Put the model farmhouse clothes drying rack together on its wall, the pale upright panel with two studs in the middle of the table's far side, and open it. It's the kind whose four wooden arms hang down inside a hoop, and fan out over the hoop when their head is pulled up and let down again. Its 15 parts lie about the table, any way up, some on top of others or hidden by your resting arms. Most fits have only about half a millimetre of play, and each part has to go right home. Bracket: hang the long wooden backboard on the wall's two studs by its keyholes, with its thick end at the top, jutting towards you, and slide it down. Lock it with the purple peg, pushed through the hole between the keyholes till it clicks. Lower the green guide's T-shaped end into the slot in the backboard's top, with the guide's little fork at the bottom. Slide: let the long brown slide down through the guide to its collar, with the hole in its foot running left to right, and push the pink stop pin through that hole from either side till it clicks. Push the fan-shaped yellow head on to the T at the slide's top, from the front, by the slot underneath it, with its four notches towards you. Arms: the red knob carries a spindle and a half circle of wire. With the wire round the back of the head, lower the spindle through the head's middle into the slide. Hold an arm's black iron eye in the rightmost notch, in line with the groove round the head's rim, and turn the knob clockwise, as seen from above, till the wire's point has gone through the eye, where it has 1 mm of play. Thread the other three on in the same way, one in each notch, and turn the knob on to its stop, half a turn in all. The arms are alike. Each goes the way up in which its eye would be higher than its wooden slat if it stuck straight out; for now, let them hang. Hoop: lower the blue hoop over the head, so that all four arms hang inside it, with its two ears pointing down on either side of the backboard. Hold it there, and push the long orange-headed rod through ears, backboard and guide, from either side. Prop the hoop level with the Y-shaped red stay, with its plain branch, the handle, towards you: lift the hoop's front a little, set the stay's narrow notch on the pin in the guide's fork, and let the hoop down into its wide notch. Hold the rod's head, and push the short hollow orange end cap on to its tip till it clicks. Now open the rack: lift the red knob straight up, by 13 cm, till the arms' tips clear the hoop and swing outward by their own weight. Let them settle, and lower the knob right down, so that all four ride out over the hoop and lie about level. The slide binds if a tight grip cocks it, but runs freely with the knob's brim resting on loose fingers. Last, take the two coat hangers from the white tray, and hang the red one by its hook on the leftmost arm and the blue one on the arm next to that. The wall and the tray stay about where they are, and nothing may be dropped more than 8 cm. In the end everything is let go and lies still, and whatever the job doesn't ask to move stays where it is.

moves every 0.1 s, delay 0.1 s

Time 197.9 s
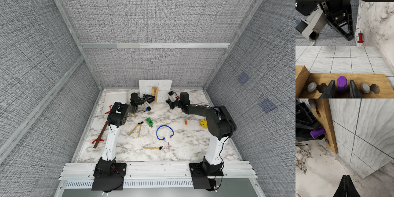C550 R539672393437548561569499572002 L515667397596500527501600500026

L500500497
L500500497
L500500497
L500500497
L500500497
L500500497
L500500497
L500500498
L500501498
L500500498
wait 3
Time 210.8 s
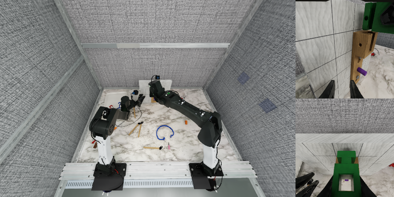C550 R513631391497549587600500503032 L491653393571503571571499429026

R500501499
hold
hold
R501498500
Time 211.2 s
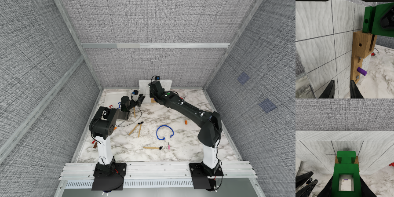C550 R513632391497549587600500503032 L491653393571503571571499429026

R501497500
R501498500
R501498500
R501498500
R501498500
R500498500
R500498500
R501498500
R501498500
R501498500
R500498500
R500498500
R500499500501500500490
R501500500
R501501500502501500490
R501502499
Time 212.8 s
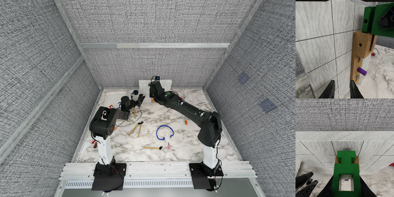C550 R513632391497548588600500503032 L491653393571503571571499429026

R501502499
R501502499
R500503499
R500504499
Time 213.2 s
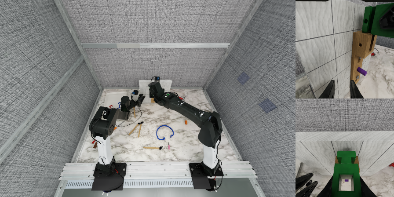C550 R513632391498547588600500502032 L491653393571503571571499429026

R500504499
R500504499
R499504498
R499504498
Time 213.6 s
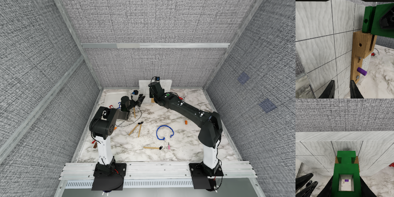C550 R513632391498546589600501502032 L491653393571503571571499429026

R500504499
R500503499
R500504499
R500503499
R500503499
R500503499
R499503499
R500503499
R500503499
R501503499
R502503499
R502503499498499499490
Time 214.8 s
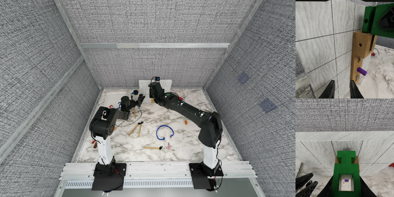C550 R513633391498546589600500502032 L491653393571503571571499429026

R502502499
R500497500
R498496500
R499496500
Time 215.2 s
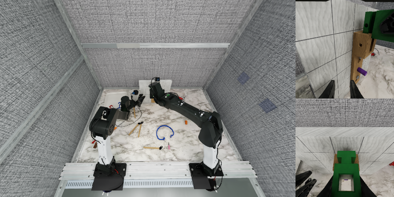C550 R514634391497548587600500503032 L491653393571503571571499429026

R500496501
R500496501
R500496501
R500496501
R501496501
R501496501
R501496501
R500496501
R500496501
R500497501
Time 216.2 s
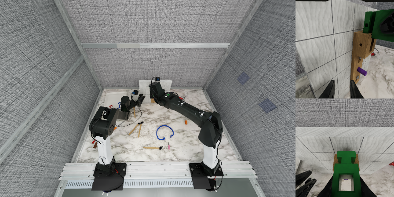C550 R514634391497549587600500503032 L491653393571503571571499429026

R500497501
R500497501
R500499501
R500502500500501499490
R500505500
R499508499
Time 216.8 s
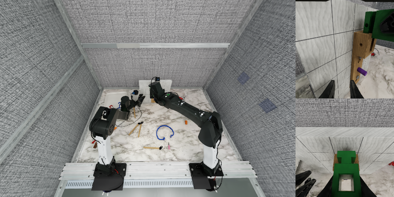C550 R514634391498549587600499503032 L491653393571503571571499429026

R499512499
R500515499
R500519499
R500523499
R500523499
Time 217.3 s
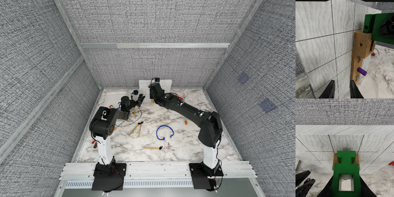C550 R514636391498548587600499503032 L491653393571503571571499429026

R500523498
R500523498
R500523498
R500523498
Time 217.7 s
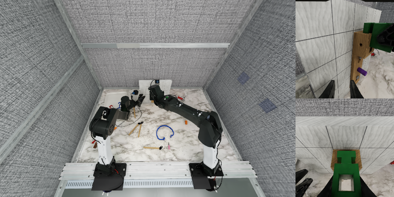C550 R514639391498548588600499502032 L491653393571503571571499429026

R501524498
R501521498
R501518498
R501516498
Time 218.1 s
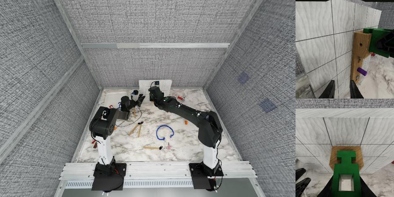C550 R514642391498548588600499502032 L491653393571503571571499429026

R501515498
R501513498497499499490
R501511498497499498490
R501510498497499498490
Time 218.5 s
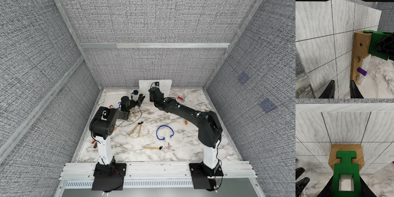C550 R514643391498547588600500502032 L491653393571503571571499429026

R501509498497499498490
R500509498497499498490
R500508498497499498490
R501508498497499498490
R500508498498499498490
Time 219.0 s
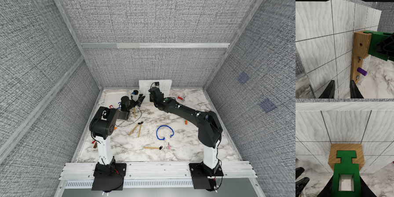C550 R514644391498547588600500502032 L491653393571503571571499429026

R500507498
R501507498
R500506498
R500506498
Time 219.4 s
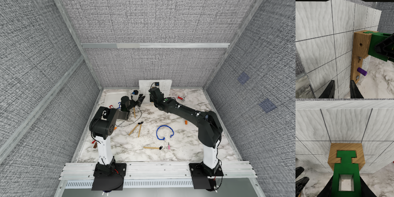C550 R514644391498547588600500503032 L491653393571503571571499429026

R500505498
R500504498
R500504499
R500504499
R500504499
R500504499
R500504499
R500504499
R500504499
R500504499
R500504499
R500503499
R501503499498500500514
R501503499498500500514
R501503499499500500513
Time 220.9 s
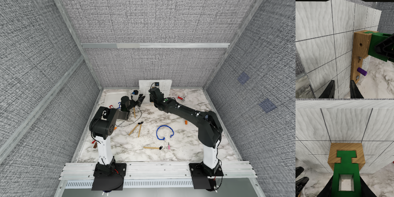C550 R515649389499553585600495504044 L491653393571503571571499429026

R497485506505501504500
R493465511511502509500
R492461512512502510500
R493461512511502510500
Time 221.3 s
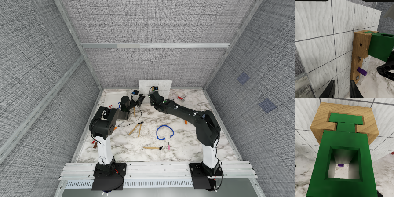C550 R516655387501558582599491505045 L491653393571503571571499429026

R494465510510502508500
R497472507508502506500
R499481504506501504500
R500488501503501503500
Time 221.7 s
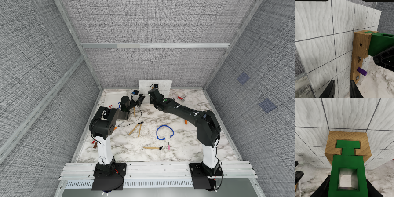C550 R514648390499552586600496504045 L491653393571503571571499429026

R500494500
hold
R501503499
R500503499
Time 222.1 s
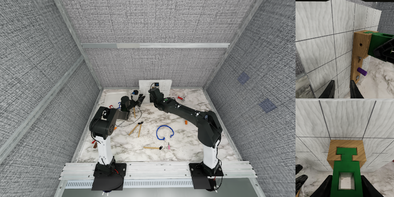C550 R514645390498549587600499503045 L491653393571503571571499429026

R500503499
R501503500
R500503499
R500503500
R500503499
R500503500
R500502500
R502498491 L485517489488498507512
R504493482499501499500 L470534479475495513512
R503487473 L453538466467492516506
R503483468500501500500 L444528459467491517500
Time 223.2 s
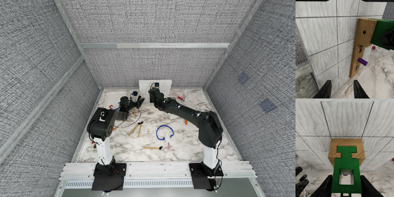C550 R514643387498549587600499503045 L484660389567521571574493433038

R504488473 L442524454468491518500
R505495480500501499500 L444529450466492518500
R506505489499502498500 L444536445463492519500
R506511494498501497500 L442539442461492519500
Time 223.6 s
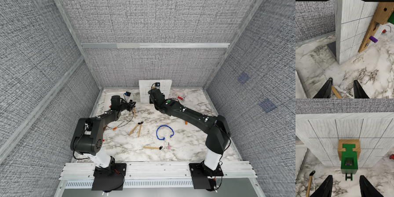C550 R513636380496547588600502504045 L467662380555546570582490443038

R505512497498501497500 L439533441460492520500
R505511497498501497500 L437524442462492520500
R505510497498501497500 L435518441462491521500
R504510497498501497500 L434517437461491521500
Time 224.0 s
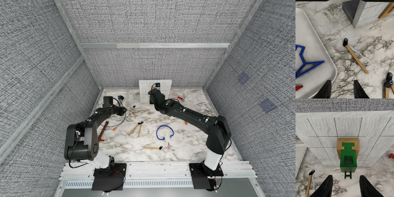C550 R513636380496547588600501503045 L447671368536576554590487458038

R503508498 L434517436460491521500
R502505499 L433519435459491520500
R501502499 L438523438459491518500
L442522441461492516500
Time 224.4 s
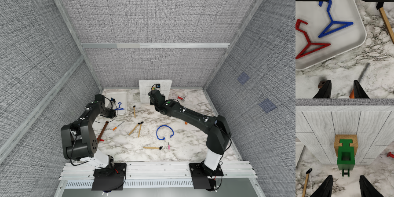C550 R514638379498549587600499503045 L426675356512595529596495474038

L458514453469494511500
L470507464477496507500
L485501474485499504500
L495498481490501501500
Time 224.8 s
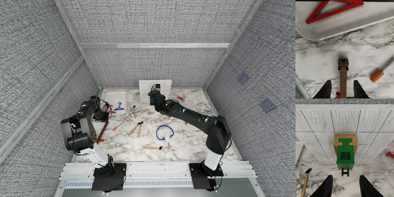C550 R514639379498549587600499503045 L411680347499600505598502483038

L500497484492501500500
L501497486494501499500
L502497488494501499500
L502497488494501499500
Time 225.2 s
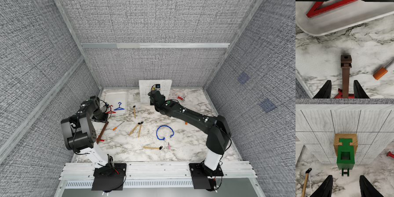C550 R514639379498549587600499503045 L410681345498600502598502482038

L502497490495501499500
L501499492496500499500
L501500494
L500500497
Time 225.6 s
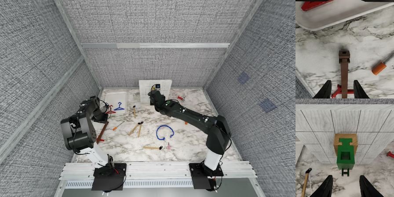C550 R514639379498549587600499503045 L411680343499600498598501482038

hold
hold
hold
L498510504502500502500
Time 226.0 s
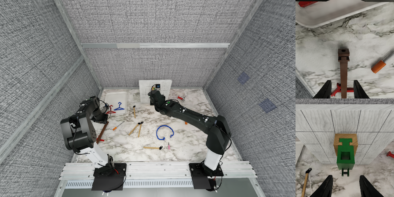C550 R514639379498549587600499503045 L411680342499600497598501482038

L497519507504500503500
L499527503503500503500
L502532497500500502500
L502526497
L501519499
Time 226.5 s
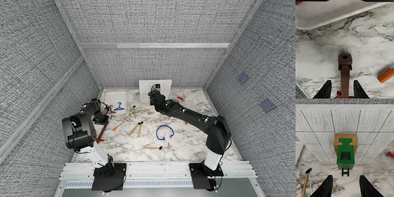C550 R514639379498549587600499503045 L410686342497600497598502482038

L501513501
L501511500
L502511498
L503512497
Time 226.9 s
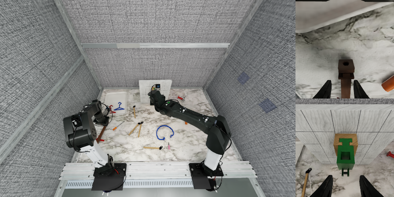C550 R514639379498549587600499503045 L410689343496600498598504482038

L503511496
L503509496499500499500
L503507497
L503506497
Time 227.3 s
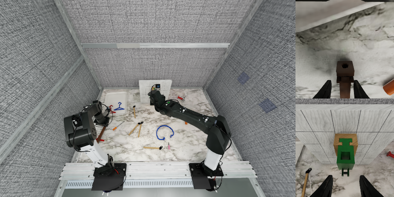C550 R514639379498549587600499503045 L410691342496600498598503482038

L503505498
L503505498
L503504498
L502503497
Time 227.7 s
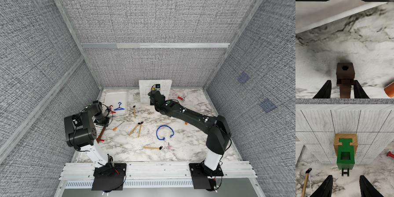C550 R514639379498549587600499503045 L410692342496600498598503482038

L501502499
hold
hold
hold
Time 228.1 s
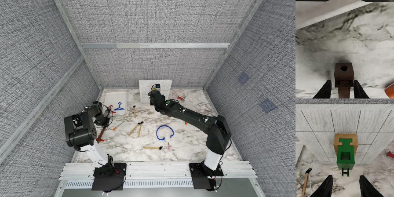C550 R514639379498549587600499503045 L410692342496600498598503482038

L501500500500500500462
L501500499500500500462
L501500499500500500485
L501500499500500500485
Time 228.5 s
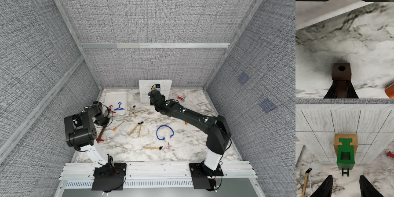C550 R514639379498549587600499503045 L410692342496600498598503482016

L501500499500500500485
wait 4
R502491502504488507500 L501486498500499501490
R504481504507477515500 L502472497500499502490
R518480505513467517500 L505451501508499507490
R527476510519462518500 L508431509518499513490
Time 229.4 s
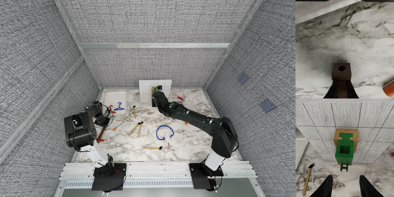C550 R518640377487549586599505513045 L411691340496600497598503482016

R527485508525457513500 L514416512529499519490
R520492505529453509500 L520414507532499521490
R513505508530454504500 L524417502534498522490
R510513510531457500500 L523417504536497522490
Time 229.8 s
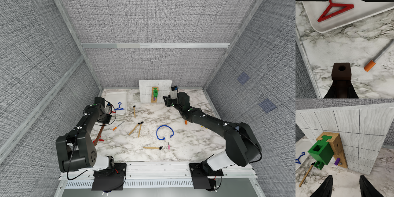C550 R535642381456533583590513542045 L419668341481595523596523482016

R503520511525467498500 L526418508537495519490
R500528507517475497500 L528417512538494515490
R495514501512483498500 L533420519536493509490
R492502497510488499500 L538419524535493505490
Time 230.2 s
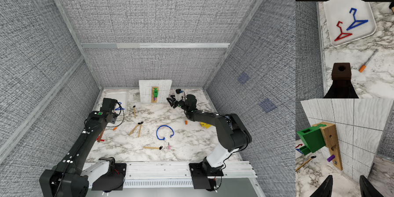C550 R541651386436521574576505565045 L433647341468579553589544488016

R494497497508492500500 L543416531535493500490
R497500499505495500500 L547416534535493498490
R498504499503496500500 L549421534533493496490
R499506500502497499500 L551422533532494495490
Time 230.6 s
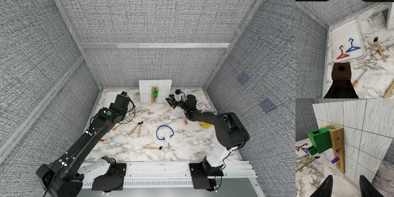C550 R538649386431516570571501570045 L451628349469561573588547498016

R500507500 L551420532532495493490
R501507500 L551418531532495492490
R502505500 L552417530532495492490
R501503500 L553418528531496492490
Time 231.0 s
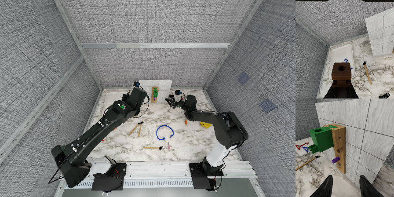C550 R538650386429515569570499572045 L471612358473544586590544506016

R501503500 L552420526531496491490
R500502500 L550420525530496491490
L550421524529497490490
L550422524528499488490
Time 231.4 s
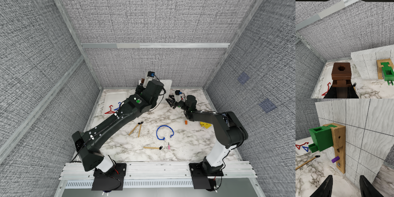C550 R538650386429515569569499572045 L492595367477524594592537513016

L548434526527503483490
L546445529525507479490
L536467533521511477490
L529483537518515476490
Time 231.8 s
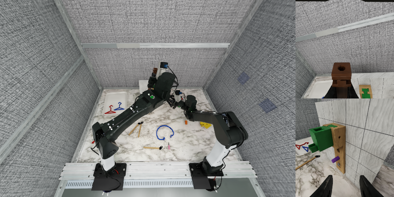C550 R538650386429515569569499572045 L510585376483507598596523515016

L515495534514514479490
L504503534511511481490
L500502525509508486490
L501497516508506488490
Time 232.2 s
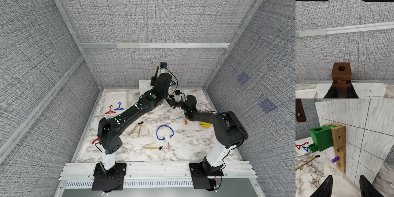C550 R538650386429515569569499572045 L514592387495503600600508505016

L502489507507504491490
L501484504507503492490
L499486503506502493490
L498487503506501494490
